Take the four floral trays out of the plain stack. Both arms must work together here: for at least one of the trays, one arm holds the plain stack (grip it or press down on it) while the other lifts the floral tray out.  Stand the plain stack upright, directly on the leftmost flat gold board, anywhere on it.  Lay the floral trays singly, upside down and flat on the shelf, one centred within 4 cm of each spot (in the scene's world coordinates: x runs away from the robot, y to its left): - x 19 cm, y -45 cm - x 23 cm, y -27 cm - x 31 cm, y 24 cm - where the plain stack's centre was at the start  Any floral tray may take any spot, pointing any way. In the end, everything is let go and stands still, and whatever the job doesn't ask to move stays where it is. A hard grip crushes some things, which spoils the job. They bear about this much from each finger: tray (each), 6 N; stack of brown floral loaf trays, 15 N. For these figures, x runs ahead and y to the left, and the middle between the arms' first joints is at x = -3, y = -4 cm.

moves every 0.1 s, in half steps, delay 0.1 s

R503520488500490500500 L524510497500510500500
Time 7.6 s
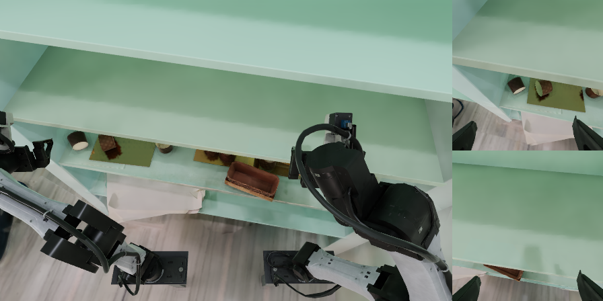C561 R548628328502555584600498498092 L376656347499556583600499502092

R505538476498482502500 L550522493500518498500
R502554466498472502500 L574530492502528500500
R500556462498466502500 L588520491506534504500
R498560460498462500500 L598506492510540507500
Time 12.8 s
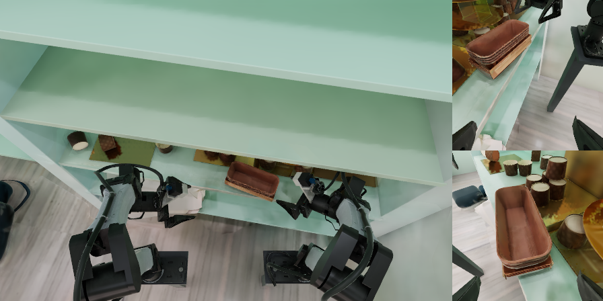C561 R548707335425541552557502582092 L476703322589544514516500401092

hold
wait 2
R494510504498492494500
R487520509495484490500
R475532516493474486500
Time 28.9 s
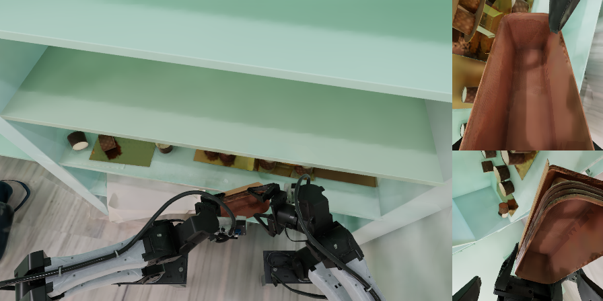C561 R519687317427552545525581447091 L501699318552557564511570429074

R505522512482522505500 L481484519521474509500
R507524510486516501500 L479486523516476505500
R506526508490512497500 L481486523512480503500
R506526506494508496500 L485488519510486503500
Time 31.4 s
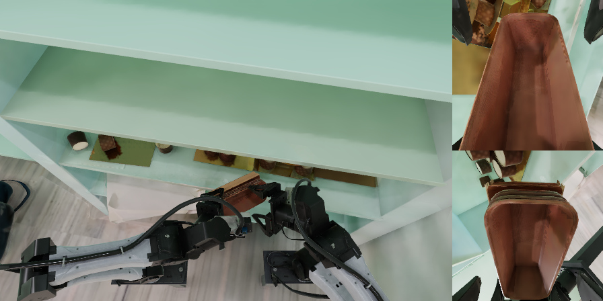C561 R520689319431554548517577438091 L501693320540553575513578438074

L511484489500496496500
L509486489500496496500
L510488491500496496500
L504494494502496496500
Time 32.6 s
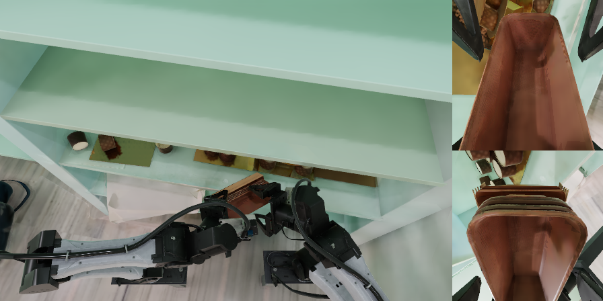C561 R520689319431554548517577438091 L503690317540552576515577439074

hold
R496502504
R492504508
R491506511
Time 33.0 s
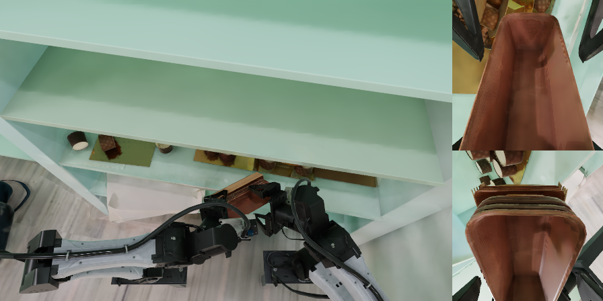C561 R519689319431554548517577438091 L503690318540552576516578439074

R493510512
R495510514
R495510514
R495510512498504500500
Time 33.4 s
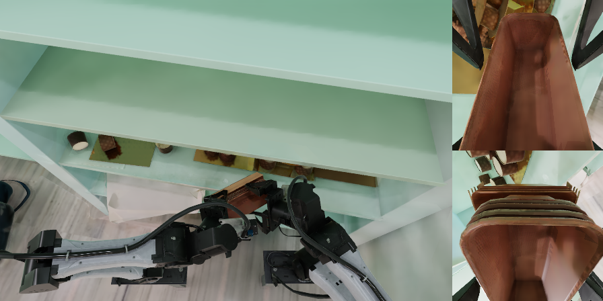C561 R517690321430554547517577438091 L503690318540552576516578439074

R496508508
R500506506
R502502506
R504502506
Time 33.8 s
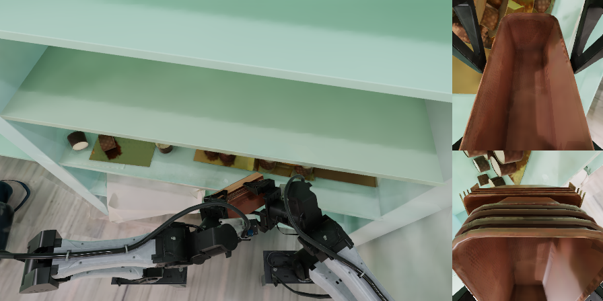C561 R516691322430554547517576438091 L503690318540552576516578439074

R504502504
R504500504
R504500504
R502498504
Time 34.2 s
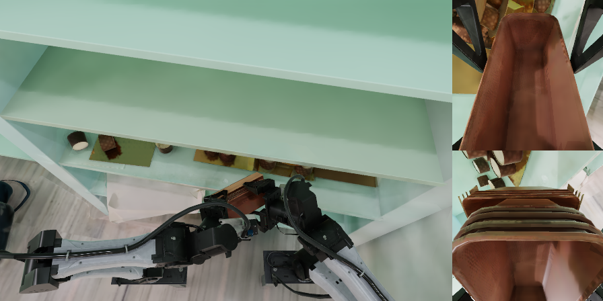C561 R517691322431554547517576437091 L503690318540552576516578439074

hold
hold
hold
hold
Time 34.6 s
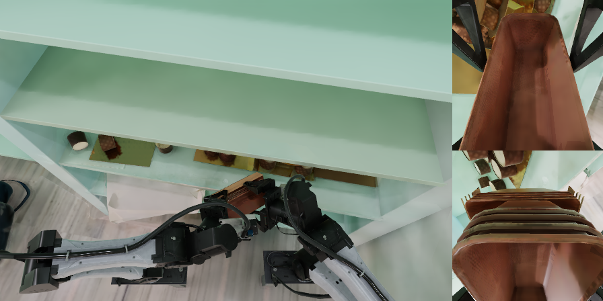C561 R517691322431554548517576437091 L503690318540552576516578439074

R500500500500500500479
R500500500500500500479
R500500500500500500489
hold
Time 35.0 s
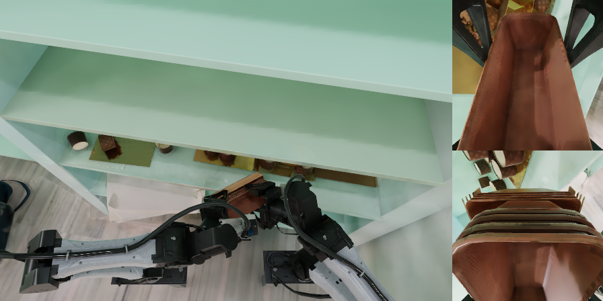C561 R517691322431554548516576437072 L503690318540552576516578439074

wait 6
R502496496
R503492490
R507486484
R509478479502502500500
R511470477504504498500 L494498504
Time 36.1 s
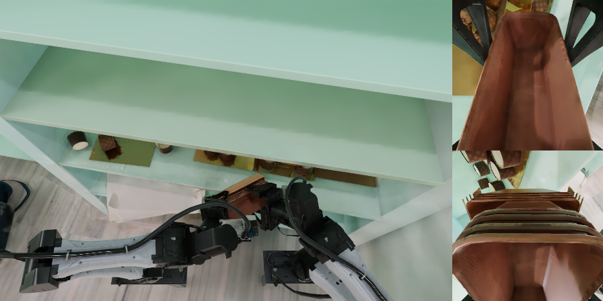C561 R518692321432555548516576436072 L504690317541553575515577438074

R511464477506504496500 L492496506
R515462481508508492500 L492496506
R519464483507512490500 L492496506
R527468490507516488500 L492496506
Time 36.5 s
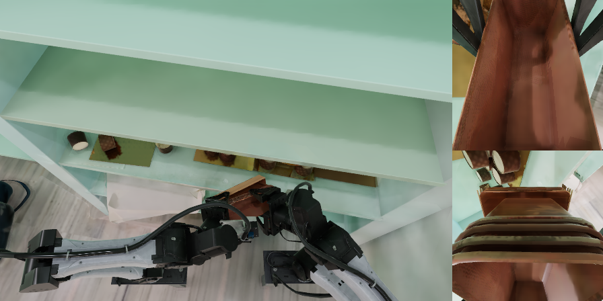C561 R520689318437557552516575436072 L504690316542553574514576437074

R538472500509518487500 L494496504
R551480511507516490500 L494496504
R561486520507512490500 L496498502
R543488513508504492500
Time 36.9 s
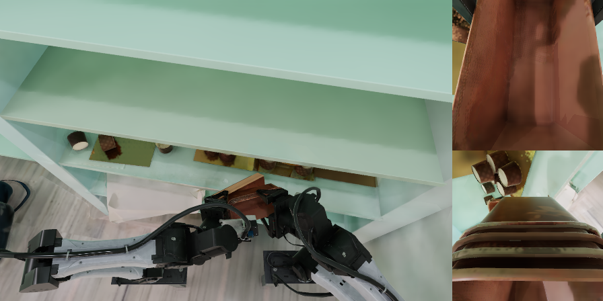C561 R527688318447561558514574435073 L503689317540551576516578440074

R522476505510486501500 L504504496
R516474499510480505500 L504506494496504500500
R514474499510478505500 L504504496496504500500
R498470494512470507500 L504504496496504500500
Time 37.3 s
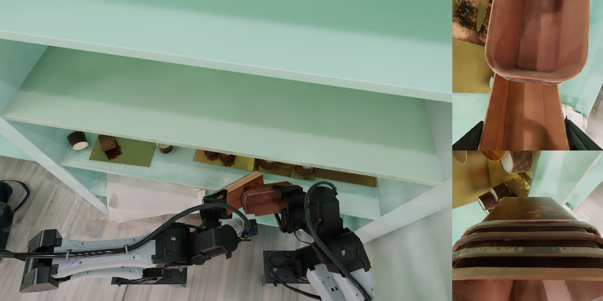C561 R537690321454563562510573433073 L503689318539550577516579440074

R488470495510470507500 L506504496496504500500
R488468497510472507500 L504504496
R490466497512476505500 L502502498
R496466500512478505500
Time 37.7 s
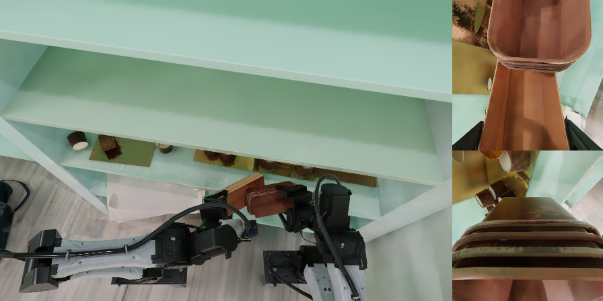C561 R539691321449563558512573432073 L503690317540551576515578439074

R498464502512480505500
R500466504512480505500
R494464502514482505500
R490464503516484505500
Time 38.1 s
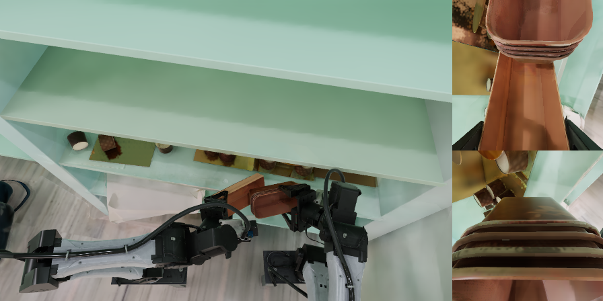C561 R541691321446563556513572431073 L503690317540552575515578439074

R486464501516486503500
R488468501512488503500
R490470501510490503500
R490470503510492503500
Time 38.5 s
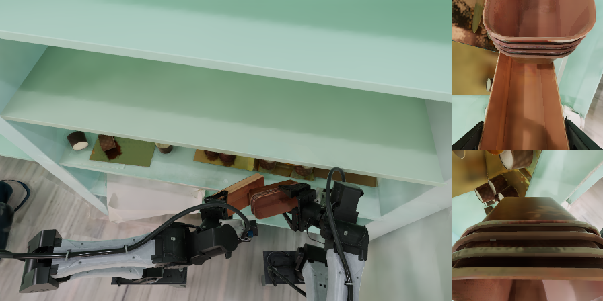C561 R541690321444561555515574434073 L503690317540552575515578439074

R494476502508494504500
R496486500
R498494500
hold
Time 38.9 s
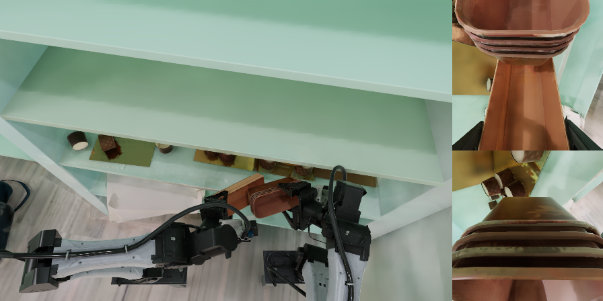C561 R540687322441558556516576437073 L503690317540552575515578439074

hold
hold
hold
L477500509498496494500
L453500517497490486500
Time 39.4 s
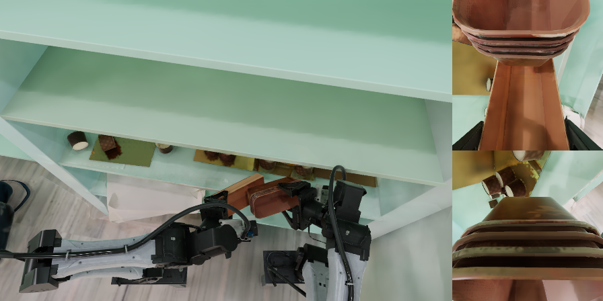C561 R540686322441558556516577438073 L503689317540552576515577439074

L431506524495486482500
L423526527491486485500
L425534527489486487500
L434540528489488487500
